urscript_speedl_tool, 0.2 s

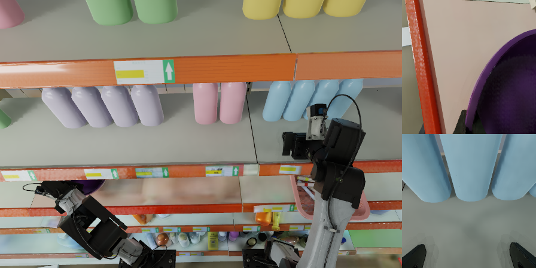R 276 579 386, -1 57 82, 100 2 0, 92. L -558 913 338, -51 79 34, 19 -28 94, 7. Camera 984, -2 82 57, 100 3 0

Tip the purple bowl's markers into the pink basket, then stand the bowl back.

speedl(in_tool([0.000, 0.000, 0.000, 0.00, 0.00, 0.00]), a=5) # right
rq_move(0) # right
speedl(in_tool([-0.049, 0.008, 0.053, 0.03, -0.19, 0.08]), a=5) # left
rq_move(255) # left
